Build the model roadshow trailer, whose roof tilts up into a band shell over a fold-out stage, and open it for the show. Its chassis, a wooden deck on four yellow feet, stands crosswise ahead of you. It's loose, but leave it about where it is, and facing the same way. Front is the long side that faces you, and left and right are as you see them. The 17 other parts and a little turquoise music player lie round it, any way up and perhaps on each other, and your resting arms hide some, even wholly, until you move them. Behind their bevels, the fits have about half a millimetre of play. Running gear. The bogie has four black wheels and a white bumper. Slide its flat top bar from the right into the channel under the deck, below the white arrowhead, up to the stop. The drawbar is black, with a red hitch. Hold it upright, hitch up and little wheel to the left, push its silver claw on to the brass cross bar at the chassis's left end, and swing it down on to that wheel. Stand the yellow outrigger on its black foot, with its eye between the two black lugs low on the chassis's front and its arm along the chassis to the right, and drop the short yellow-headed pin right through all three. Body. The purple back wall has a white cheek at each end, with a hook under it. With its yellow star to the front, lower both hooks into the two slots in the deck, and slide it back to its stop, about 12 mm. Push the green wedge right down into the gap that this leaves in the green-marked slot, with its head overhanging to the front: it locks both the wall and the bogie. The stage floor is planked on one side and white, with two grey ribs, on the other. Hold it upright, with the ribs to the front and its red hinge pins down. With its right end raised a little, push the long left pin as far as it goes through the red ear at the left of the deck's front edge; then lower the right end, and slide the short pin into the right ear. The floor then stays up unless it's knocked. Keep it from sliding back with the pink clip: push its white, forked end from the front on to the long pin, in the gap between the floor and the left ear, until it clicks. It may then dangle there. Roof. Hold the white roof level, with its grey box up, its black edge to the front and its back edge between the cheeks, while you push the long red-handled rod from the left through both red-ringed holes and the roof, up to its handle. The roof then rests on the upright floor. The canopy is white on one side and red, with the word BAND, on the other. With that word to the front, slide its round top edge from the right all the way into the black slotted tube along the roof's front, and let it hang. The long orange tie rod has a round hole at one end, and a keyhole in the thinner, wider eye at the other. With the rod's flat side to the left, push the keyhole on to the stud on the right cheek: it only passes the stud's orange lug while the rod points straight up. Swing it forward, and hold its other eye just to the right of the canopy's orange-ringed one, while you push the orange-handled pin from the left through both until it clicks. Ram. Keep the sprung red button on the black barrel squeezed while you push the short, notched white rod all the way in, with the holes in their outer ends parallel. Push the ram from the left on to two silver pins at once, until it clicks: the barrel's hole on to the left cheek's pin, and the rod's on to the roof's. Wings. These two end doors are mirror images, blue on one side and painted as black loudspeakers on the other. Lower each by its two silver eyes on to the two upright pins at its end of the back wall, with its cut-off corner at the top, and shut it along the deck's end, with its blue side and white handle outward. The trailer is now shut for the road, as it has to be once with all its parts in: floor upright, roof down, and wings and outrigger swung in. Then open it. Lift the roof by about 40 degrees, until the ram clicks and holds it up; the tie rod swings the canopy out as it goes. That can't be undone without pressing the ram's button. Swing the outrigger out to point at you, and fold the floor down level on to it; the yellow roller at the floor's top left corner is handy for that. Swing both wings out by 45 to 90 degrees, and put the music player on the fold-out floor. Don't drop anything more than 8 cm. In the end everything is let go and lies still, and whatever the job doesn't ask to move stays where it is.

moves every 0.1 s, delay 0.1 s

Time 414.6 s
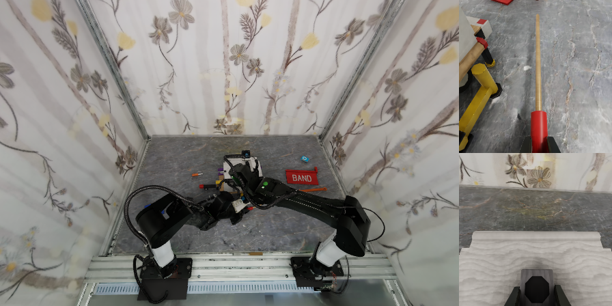C551 R515671367492551586600499510027 L523715337578554531537500407014

L504491503
L503495502
L502498500
L502498500
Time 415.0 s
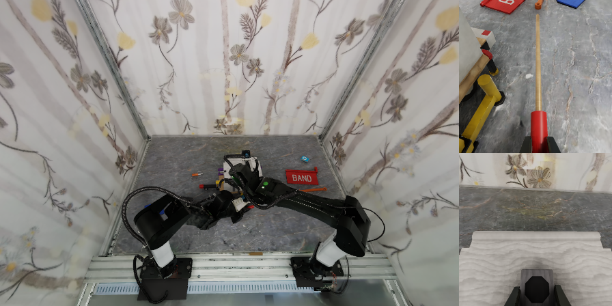C551 R515671367492551586600499510027 L524712338579552532537501407014

L501498500
L501498500
L501498500
L502498500
L502498500
L502498500
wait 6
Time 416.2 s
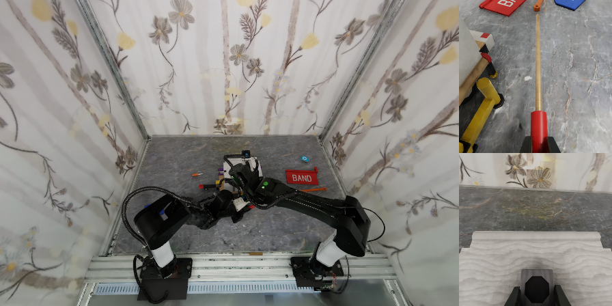C551 R515671367492551586600499510027 L525712338580552531536500407014

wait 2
L494497497502503501490
L489494493503506501490
L480488485506513501490
L471488477508518501490
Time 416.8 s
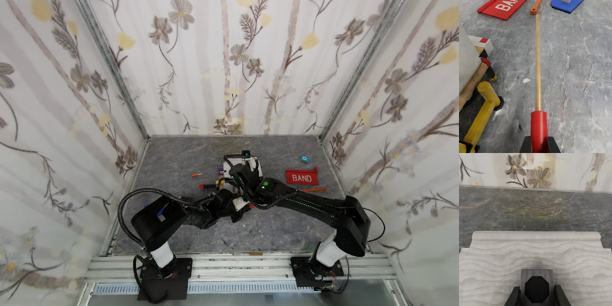C551 R515671367492551586600499510027 L523708338582550529532503405014

L466492470510521502490
L466495465511523502490
L466496465513524501490
L464497466514523499490
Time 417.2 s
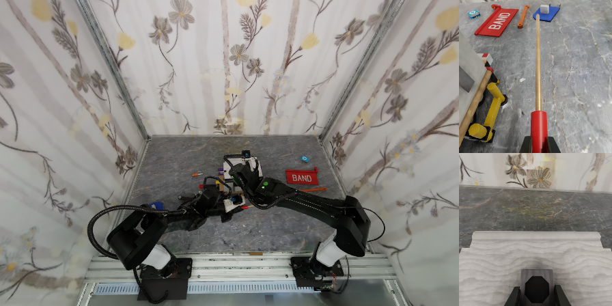C551 R515671367492551586600499510027 L514701333586545522517514403014

L464497469515521498490
L464497471516519496490
L466496476518516496490
L466496481519514495490
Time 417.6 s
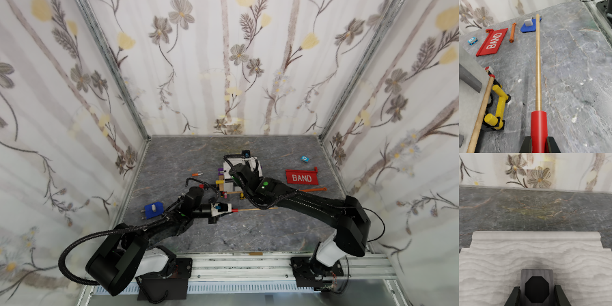C551 R515671367492551586600499510027 L502696328591538517504532405014

L467496486520511495490
L468497489520508495490
L469498492520505496490
L469498494520503497490
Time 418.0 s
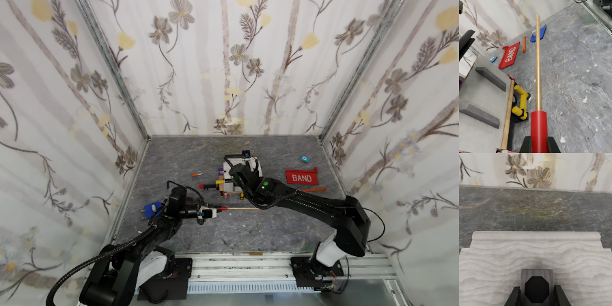C551 R515671367492551586600499510027 L490691328594527522503557418014

L469498497520501498490
L470499498520499499490
L470501498519498500490
L470501499518497500490
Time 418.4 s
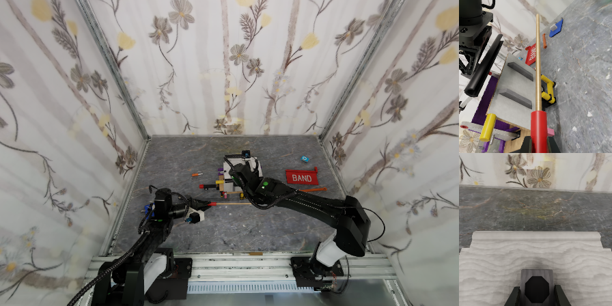C551 R515671367492551586600499510027 L479687332592520533508574433014

L469501500518495501490
L470501500518494502490
L469500499518493503490
L468499500518492504490
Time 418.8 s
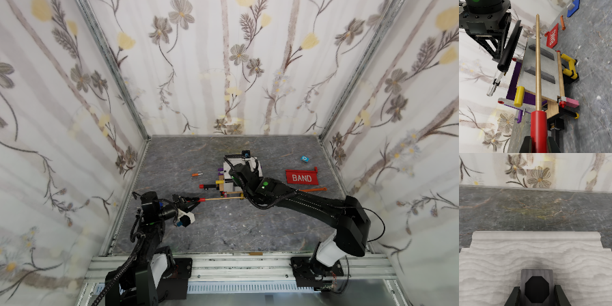C551 R515671367492551586600499510027 L466684335587513548512588455014

L466500500516490504490
L465502500514489504490
L464502500512488504490
L463502501510487504490
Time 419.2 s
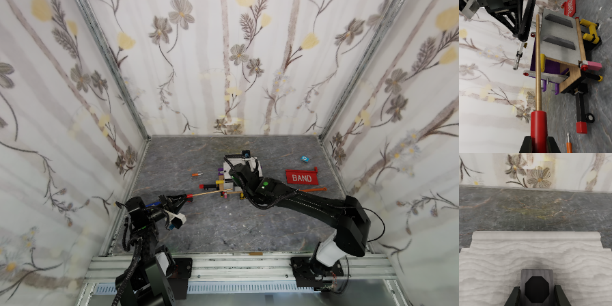C551 R515671367492551586600499510027 L454682337578509562512595472014

L475504499506491502490
L474506500502491500490
L470508502499489498490
L470508503498488497490
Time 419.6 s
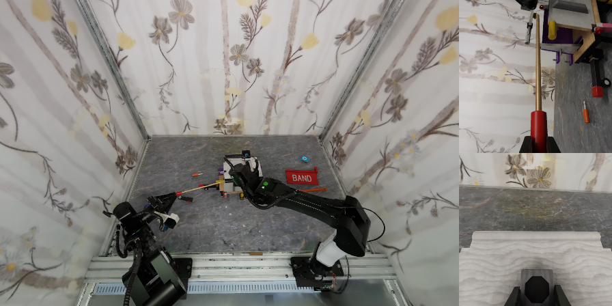C551 R515671367492551586600499510027 L441681339566506575509598484014

L467505507496488495490
L465503510494487493490
L467502510493488492490
L468501517492490491490
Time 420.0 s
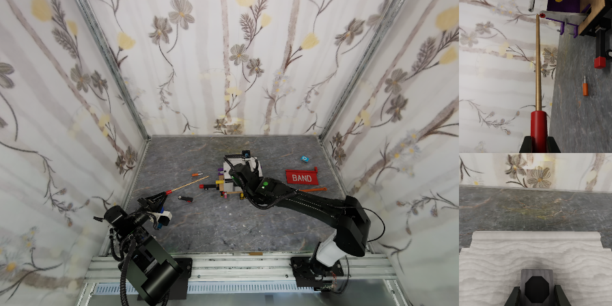C551 R515671367492551586600499510027 L432682341557506582514597483014

L468503525491492489490
L469504526491493489490
L478503532495498493490
L489499538499504498490
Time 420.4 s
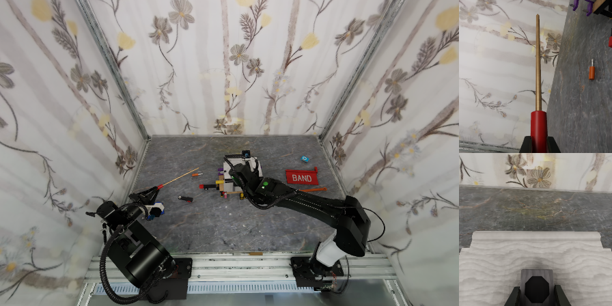C551 R515671367492551586600499510027 L421681348552507585523595479014

L495500536500506499490
L502500536504508503490
L509502535507510505490
L518506537509513506490
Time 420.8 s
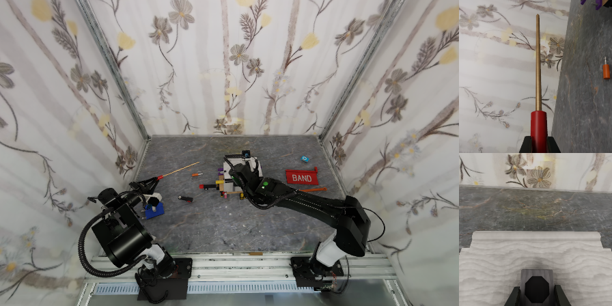C551 R515671367492551586600499510027 L422679360562505578516597481014

L521507535510514507490
L524507530511513507490
L523508524510512506490
L521510518508510505490
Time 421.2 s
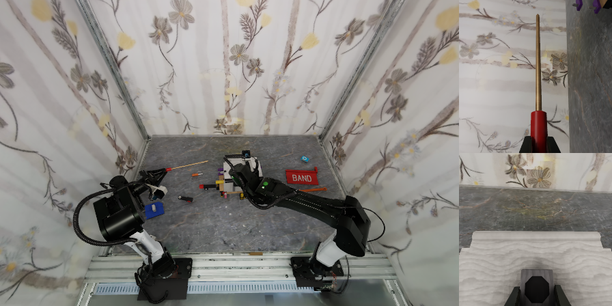C551 R515671367492551586600499510027 L429680371574502567505600492014

L518510512506508503490
L516510509504506502490
L514511507502504501490
L512512506500503500490
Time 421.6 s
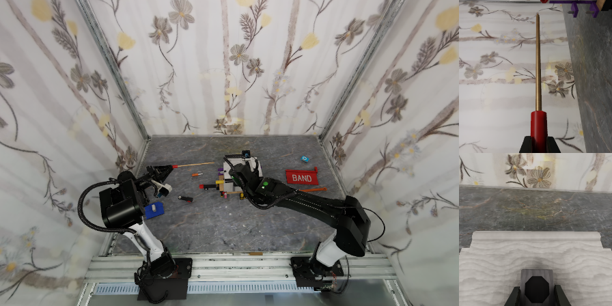C551 R515671367492551586600499510027 L435680374580500560499600501014

L510512506499503499490
L507513505498501498490
L507512504497500498490
L508511502495500497490
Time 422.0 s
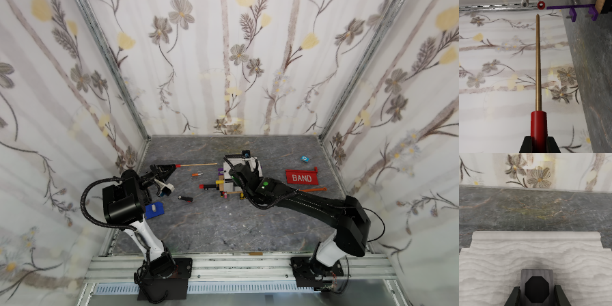C551 R515671367492551586600499510027 L437681375582500558497600505014

L509511502495500497490
L507511502495499497490
L504511502495498497490
L502511502494498497490
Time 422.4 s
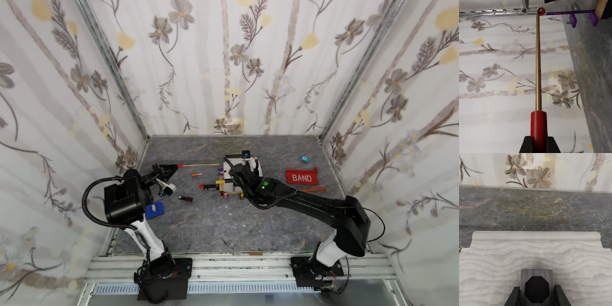C551 R515671367492551586600499510027 L440681375583500556497600505014

L501511502494497497490
L501511502494497497490
L501510502494497497490
L501510502495497497490
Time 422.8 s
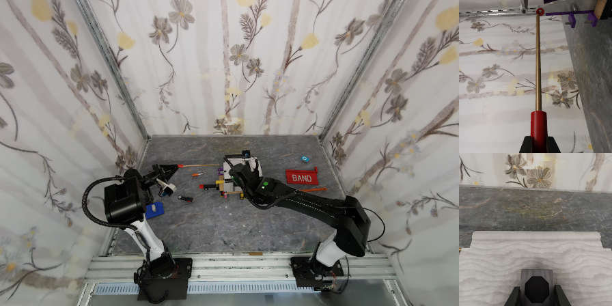C551 R515671367492551586600499510027 L440681375583500556497600505014

L501510502495497497490
L501509502495497497490
L501509502495497497490
L501509502495497497490
L501509502495497497490
L501509502495497497490
L501509501495498497490
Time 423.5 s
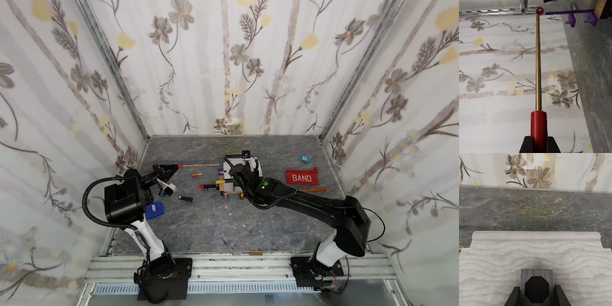C551 R515671367492551586600499510027 L440681376582500557497600505014

L500508501495498497490
L500507501496499498490
L500506500496499498490
L500506500496500498490
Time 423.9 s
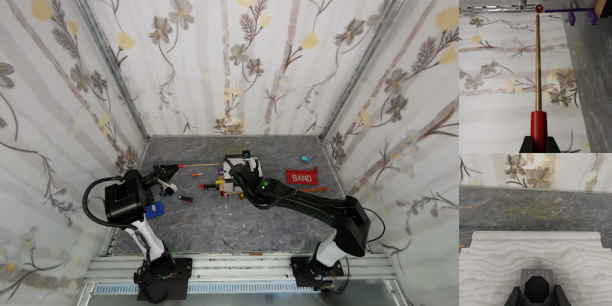C551 R515671367492551586600499510027 L440682376581500558498600503014

L500506500497500498490
L500505500497500498490
L500505500497500498490
L500505500497500499490
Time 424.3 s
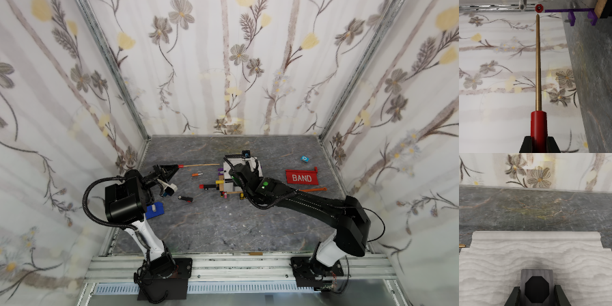C551 R515671367492551586600499510027 L440682376581500558498600502014

L500505500
L500505500
L500504500
L500503500
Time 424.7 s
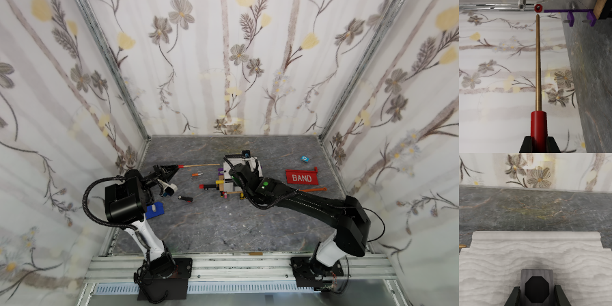C551 R515671367492551586600499510027 L440683376581500558499600501014

L500502500
hold
hold
R500501500
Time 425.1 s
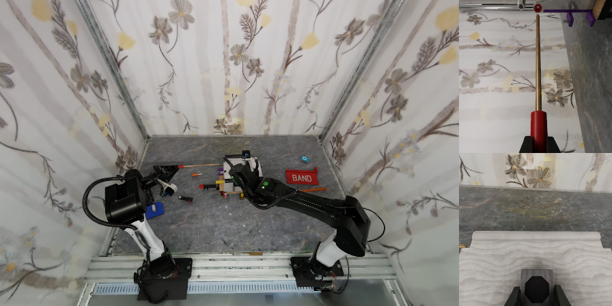C551 R515671367492551586600499510027 L440683376581501558499600500014

R500502500
R500504500
R500506500
R499506501
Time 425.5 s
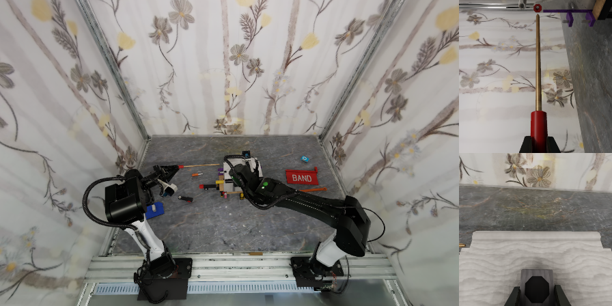C551 R515672366493551586600498510027 L440683376581501558499600500014

R499505501
R499503501
R498502501
R499501501
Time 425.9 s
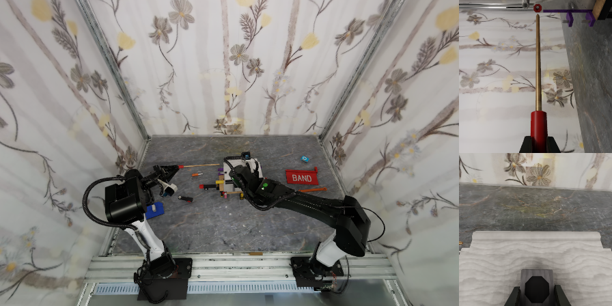C551 R515674366493551586600498510027 L440683376581501558499600500014

hold
hold
R498501501
hold
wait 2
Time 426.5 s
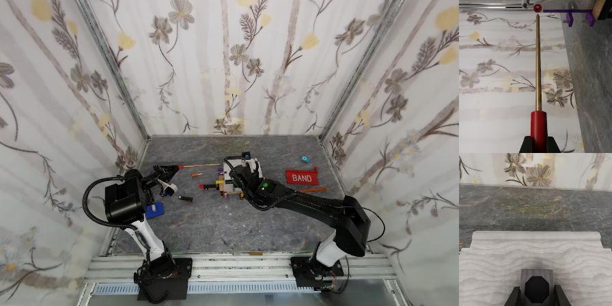C551 R515673367492551586600499510027 L440683376581501558499600500014

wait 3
R499502500
R500502500
R500502500
R500502500
R500502500
R500502500
R500502500
R499502500
R500502500
R500502500
R500502500
R499502500
R499502500
R500503500
R500503500
R500504500
R500504500
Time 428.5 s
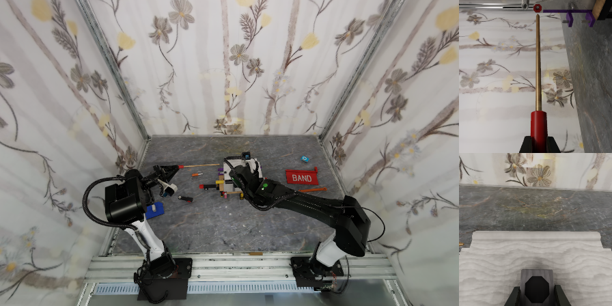C551 R515673367492551586600499510027 L440683376581501558499600500014

R500503500
R500502500
hold
hold
